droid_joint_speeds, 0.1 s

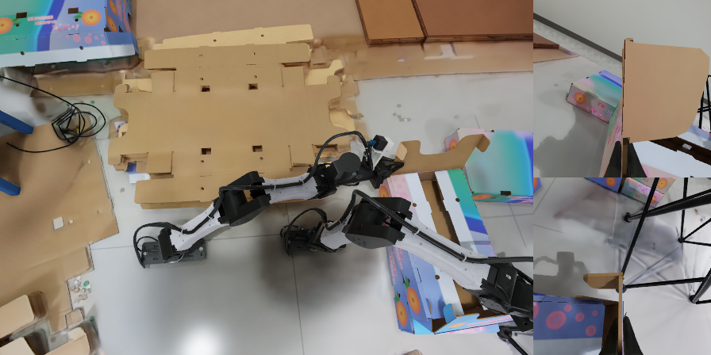R joints -124 97 91 -32 -17 -39, -232 -662 279, -18 -79 -58, -93 -5 36, 3. L joints -74 142 111 34 10 -26, 164 -463 230, 10 -99 6, -90 -7 43, 3. Camera -151 -29 1017, 36 -6 -93, -8 -100 3

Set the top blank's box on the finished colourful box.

[0.00, 0.04, 0.06, -0.07, 0.02, -0.02, 1.00, -0.02, -0.02, -0.04, 0.02, -0.04, 0.01, 1.00]
